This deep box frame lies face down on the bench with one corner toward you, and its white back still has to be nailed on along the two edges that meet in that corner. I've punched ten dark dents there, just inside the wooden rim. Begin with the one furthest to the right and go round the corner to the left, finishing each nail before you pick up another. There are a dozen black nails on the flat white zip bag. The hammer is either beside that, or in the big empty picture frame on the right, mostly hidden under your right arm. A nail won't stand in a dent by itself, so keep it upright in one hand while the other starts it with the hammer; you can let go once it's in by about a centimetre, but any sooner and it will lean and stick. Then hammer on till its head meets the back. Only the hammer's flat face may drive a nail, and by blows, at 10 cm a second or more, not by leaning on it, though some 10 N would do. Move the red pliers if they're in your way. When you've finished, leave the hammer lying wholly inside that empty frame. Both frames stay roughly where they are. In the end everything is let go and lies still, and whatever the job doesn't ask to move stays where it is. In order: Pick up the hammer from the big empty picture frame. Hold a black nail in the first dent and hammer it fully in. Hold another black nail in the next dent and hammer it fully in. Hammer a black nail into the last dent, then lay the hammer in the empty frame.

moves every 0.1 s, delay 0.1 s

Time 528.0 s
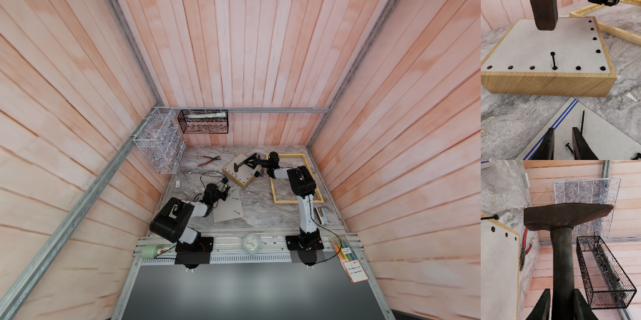C551 R514672396400498509502400505021 L487699362554544572579504439017

R499499499494501497490 L507443510515509500500
R499527501495501498490 L507444510515509501500
R498550502495501498490 L506445510515508501500
R498565502495501498490 L506446510515508501500
R499577501494501498490 L505446510515508501500
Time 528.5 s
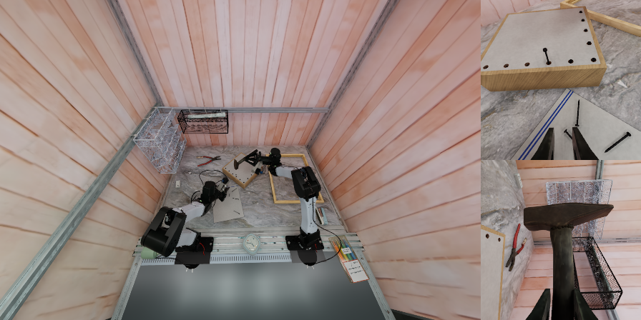C551 R514669396400498509502400504021 L485697359555552566574507433017

R499581500494501498490 L505445510515509501500
R500577498495501498490 L505444511515509501500
R500571497497501499490 L506445511515509501500
R501567496 L506446510515509501500
R501550496495501497490 L506447510515509501500
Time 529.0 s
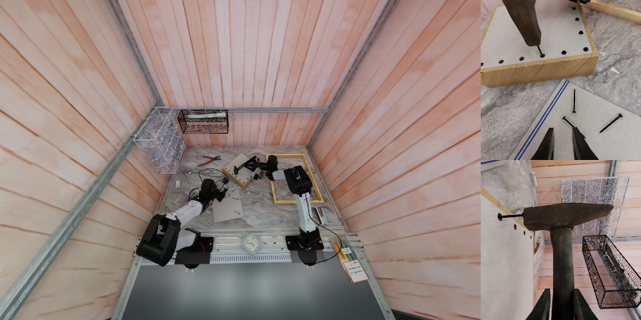C551 R513684396400496508504400502021 L484696356555560559568509427017

R501535496491501495490 L505446510515509501500
R501523496489502493490 L505445511516508500500
R501509496488502493490 L505446511516508500500
R501495496489502493490 L505447511515509500500
R501482496491502495490 L505447511515509500500
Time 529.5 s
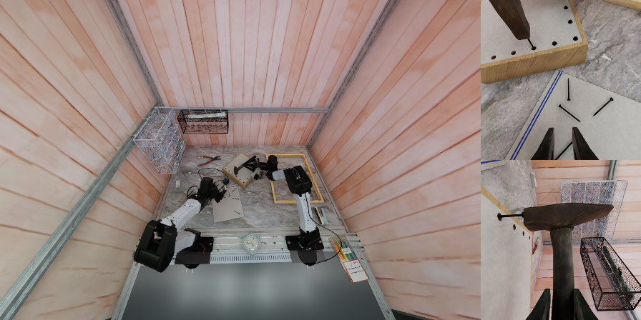C551 R513683396400499508501400505021 L482695353553567552562511422017

R501470497494502496490 L505447512515509500500
R501466497495502497490 L505448511515509501500
R500467497495501497490 L505449511515508501500
R499497499495501498490 L505449511515508501500
R498525501496501498490 L504450511515508500500
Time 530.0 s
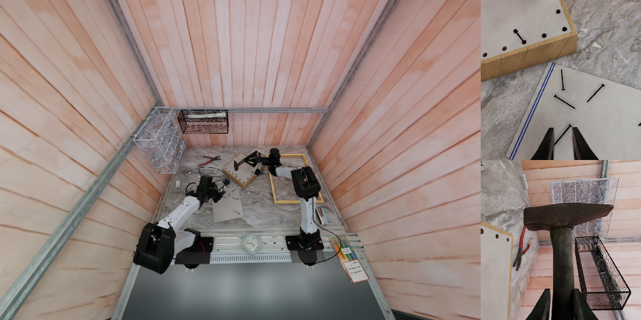C551 R514667395400501509499400506021 L481693349552573544555512417017

R498550501495501498490 L504450512515508501500
R498565501495501498490 L503451512515508501500
R498578501494501498490 L503451512515508501500
R499581499494501497490 L503453512515507501500
R499577498495501498490 L502455512515507501500
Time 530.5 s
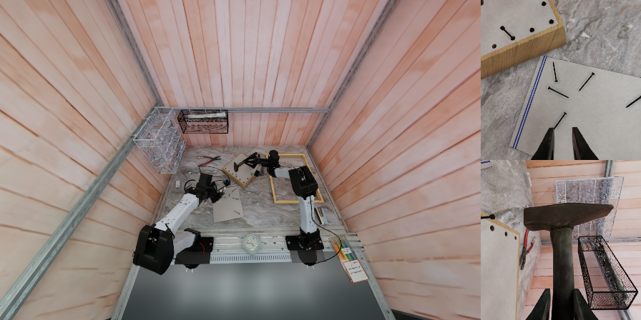C551 R513677396400502509499400507021 L479690346549578537548512413017

R500571497497501499490 L502456512515507501500
R500568496 L501457513515507502500
R500551495496500497490 L500457514515506502500
R500537495492501495490 L500458514515506503500
R501525495489502493490 L500461514514506503500
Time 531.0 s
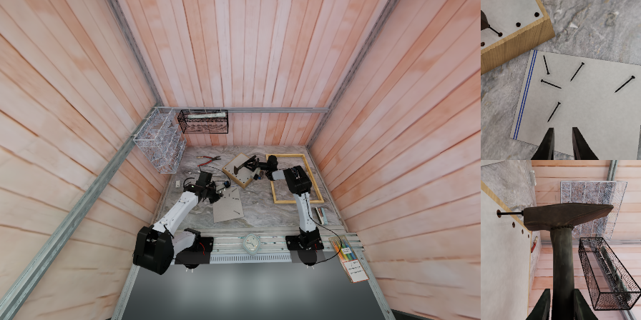C551 R513684397400497508503400500021 L478688343546583530539512409017

R501511495488502493490 L500464514514506503500
R501497494489502493490 L501468515513507503500
R501483495491501494490 L502471515513507503500
R501471495494501496490 L502473516512507503500
R500465495495501497490 L502473517513506503500
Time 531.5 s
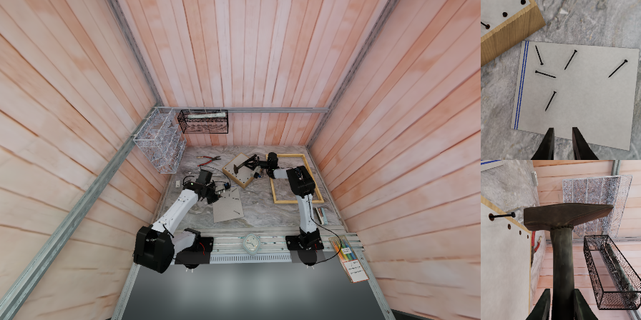C551 R513677396401503510498400507021 L475688340540588524532511406017

R500465497496500497490 L503473518513506502500
R499494499496500498490 L505474520513507502500
R498523500496500498490 L507476522513507502500
R498550499495500498490 L508478523513507503500
R498565499495500498490 L508479524513507503500
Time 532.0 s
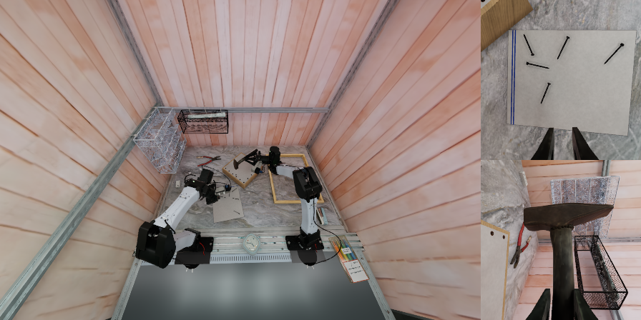C551 R513667396401503510497400505021 L474690338535592518525509404017

R499578499494500498490 L508479525512507503500
R499582498494500497490 L508478526513507502500
R499577497495500498490 L509479527513507502500
R500571496 L509480526512507502500
R500568495 L510481527512506502500
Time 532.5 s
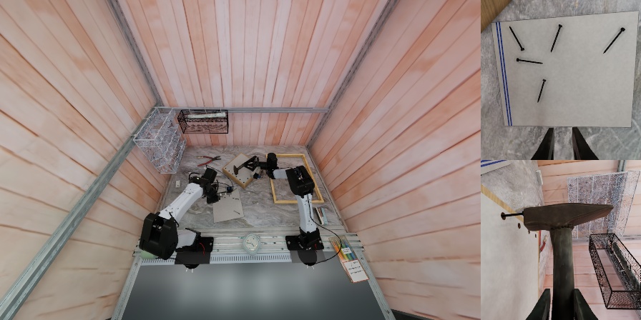C551 R513684397401503510498400506021 L473693338527596511516507402017

R500553495495500497490 L510481528512506502500
R501538494491501495490 L510481527512506502500
R501526494488502493490 L510481528512507501500
R501512494488502493490 L510482528512507501500
R502498494489502493490 L510483528511507502500
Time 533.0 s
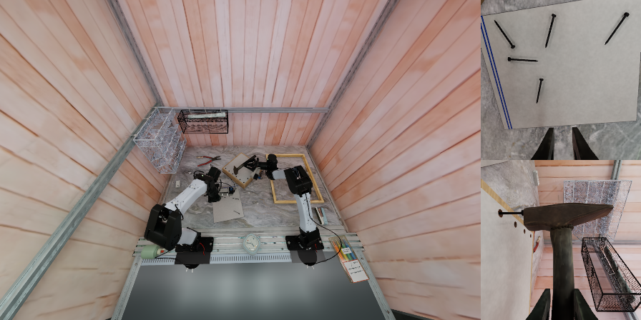C551 R513684397400502509499400503021 L473696340519598507509505401017

R502485494491501494490 L511484528511506502500
R501472494494501496490 L512484528511506502500
R500465494496500497490 L511485527511506502500
R500465496496500497490 L511485527511506501500
R499494498496500498490 L511486527510506501500
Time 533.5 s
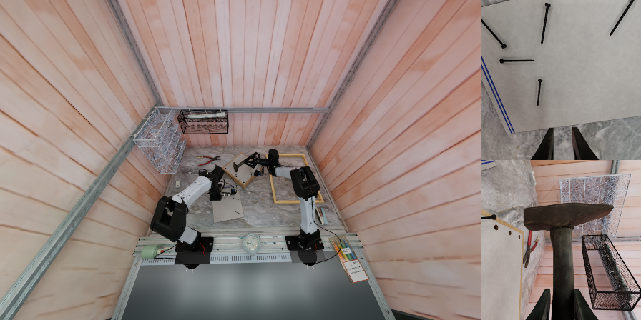C551 R513671396401506511495400507021 L473699341510599502502502400017

R498523499496500498490 L511486527510507501500
R498549499495500498490 L512487527510507502500
R498565499495500498490 L512487526510507502500
R498578498494500498490 L512488526509506502500
R499582497494500497490 L512488526509506501500
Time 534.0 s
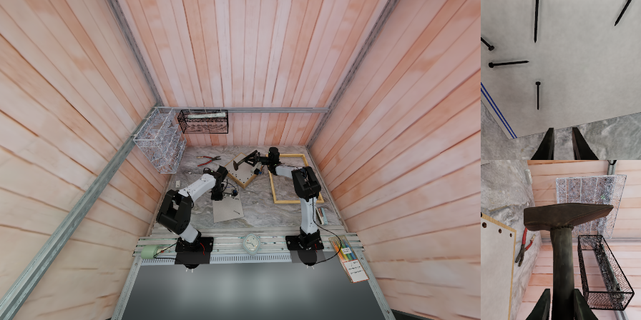C551 R513675397401506511495400506021 L473702342502600498494498400017

R499578496495500498490 L511489526509506501500
R499570496 L511489525509506501500
R500570495 L512489525508506502500
R500570495494500497490 L512487524509505500500
R501555494490500495490 L512488524509505500500
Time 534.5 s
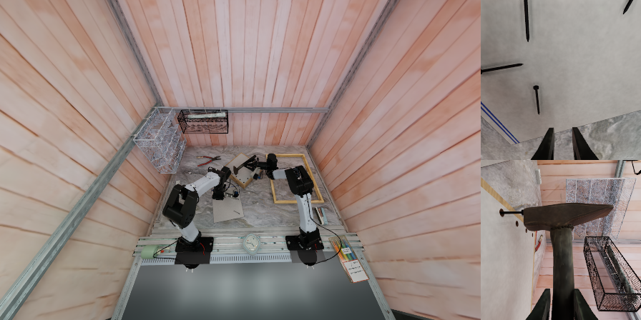C551 R512684397400501509499400499021 L473705343493600494489494401017

R502541494487502492490 L511489523508505500500
R502529494486502491490 L512490523508506501500
R502515494487502491490 L513492523508505499500
R502501493488501492490 L512492522509504497500
R502490493490501494490 L512492522510502496500
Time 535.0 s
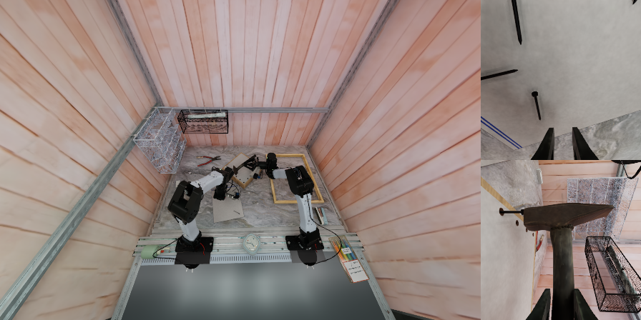C551 R513684397401506510495400505021 L473708343487599492484490402017

R501489493493500496490 L513490523511502495500
R500486494495500497490 L513491523511501495500
R500489495496500498490 L513492522510501494500
R499490496496500498490 L513493521510501494500
R498488497 L513494521510501494500
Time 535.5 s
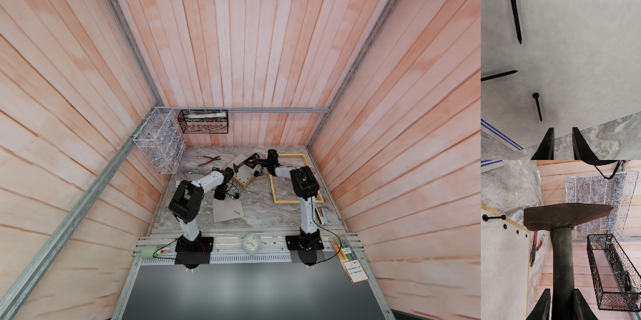C551 R513677396401509511492401509021 L473708344487599493484491402017

R498487498 L513493521510501494500
R498487497 L513492521510501494500
R498489497 L513492521510501494500
R498491497 L513492521510501494500
R498491497 L513492521510501494500
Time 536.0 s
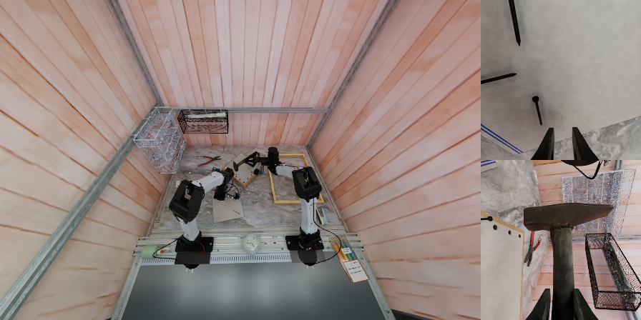C551 R513672396401510512491401511021 L473710344487599493484491402017

R498491497 L513492521509501495500
R498493497 L513491521509501495500
R498494497 L513490521510501494500
R498497497 L514488521510501494500
R498498497 L514488521510501494500
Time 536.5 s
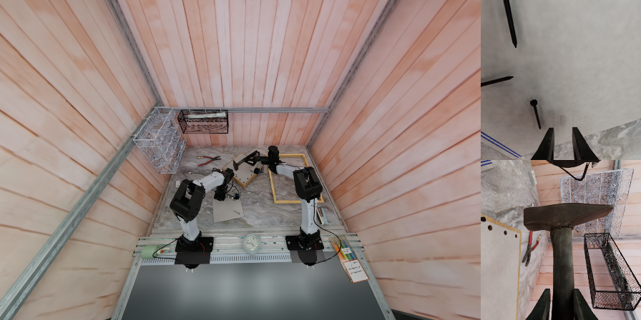C551 R513671396401510512491401511021 L473711344487599493484491402017

R498498497 L512488520510501494500
R498498497 L511488516508501495500
R499497497 L508490511506501496500
R499497498 L505491506504501498500
R500498498 L502495502
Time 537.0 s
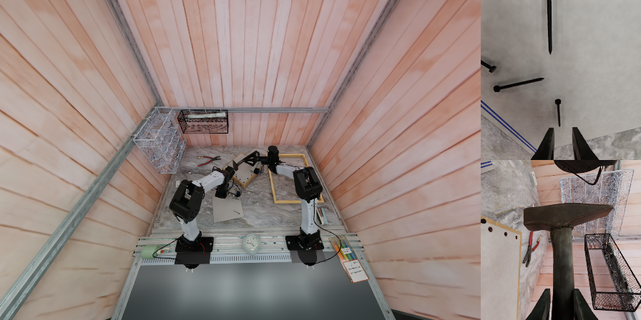C551 R513670396401511511491401511021 L476708349491600501483499401017

hold
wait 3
R501498498500498503490
R502495497501497507490
R502510498501498507490
R502530498500498506490
